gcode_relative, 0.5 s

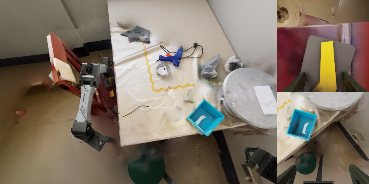R 271 -347 309, 47 1 -88, 1 -100 -1, 92. L 468 572 -241, 18 26 -95, 82 -57 0, 63. Camera 94 32 801, 33 19 -92, 50 -86 0

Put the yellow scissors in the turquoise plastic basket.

T2 G91 G1 X-0.1 Y2.1 Z-2.2 A0.2 B0.5 C0.1 S0.0
